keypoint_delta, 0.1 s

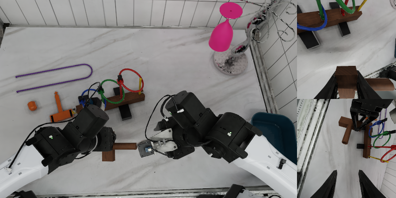R 74 637 181, -46 87 17, -31 -34 89, 47. L -81 717 204, 36 87 34, 93 -36 -7, 36. Camera 849, 6 90 42, 100 -6 0

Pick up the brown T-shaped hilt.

R491492507482494513483478517 L514484506499485526524484520
